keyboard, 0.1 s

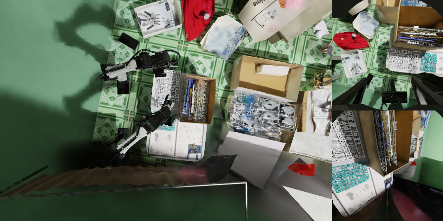R 132 1742 -64, 67 74 2, 73 -66 -18, 0. L 75 1668 246, 48 88 1, 1 0 -100, 94. Camera 1985, 5 100 -1, 100 -5 0

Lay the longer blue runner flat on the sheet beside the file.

R> d12 r2 w4 j4
